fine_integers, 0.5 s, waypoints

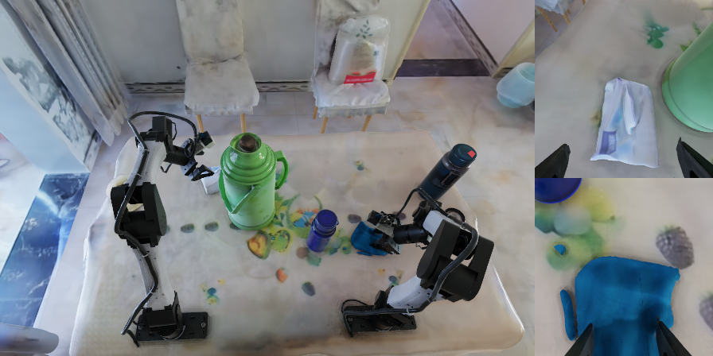R 240 -340 27, 25 49 -84, 88 -47 -1, 50. L 491 224 131, 26 -63 -73, -92 -39 1, 91. Camera -122 46 970, 54 -3 -84, -4 -100 1
23995,-33987,2713,-23597,-14116,-6987,4977,49109,22350,13103,21688,-14302,8434,9127

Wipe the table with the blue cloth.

24330,-33997,8265,-23471,-14047,-7246,5028,49965,19802,7008,21704,-14303,8363,9180
